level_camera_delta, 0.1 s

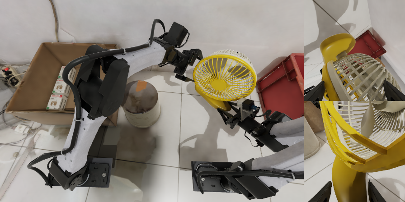R 327 580 229, -54 28 80, 83 -2 56, 56. L 192 489 366, 82 57 -3, 40 -53 75, 88. Camera 724, -1 91 41, 100 1 0

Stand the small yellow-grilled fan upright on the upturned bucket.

R466444496502489506460 L478460491497495503501
